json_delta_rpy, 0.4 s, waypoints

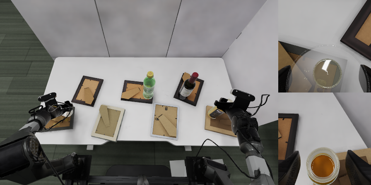R 282 -415 192, 68 -26 -69, -37 -93 -1, 58. L 273 428 79, 43 19 -88, 41 -91 0, 86. Camera 3 -5 848, 44 2 -90, 3 -100 -1

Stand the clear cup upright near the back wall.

{"right": {"position": {"x": -2.5, "y": 1.2, "z": -3.6}, "rotation": {"roll": 0.1, "pitch": 0.5, "yaw": 0.1}, "grip": 0.48}, "left": {"position": {"x": -1.3, "y": -1.9, "z": -0.9}, "rotation": {"roll": -0.1, "pitch": 0.2, "yaw": -0.1}, "grip": 0.77}}
